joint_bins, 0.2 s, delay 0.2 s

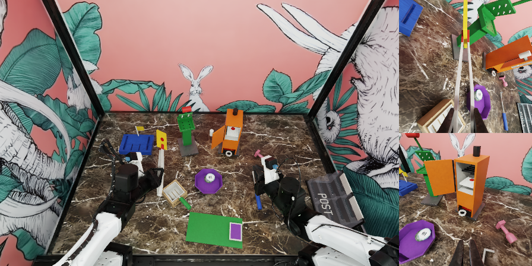R joints 28 61 13 35 6 1, 302 -159 164, 90 37 -23, 37 -93 0, 8. L joints -10 52 22 1 14 -42, 291 204 153, 78 -41 -48, 3 -73 68, 22. Camera -129 65 887, 64 -1 -77, 0 -100 2

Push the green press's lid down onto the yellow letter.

128 128 128 128 128 128 23 108 130 117 161 115 97 23
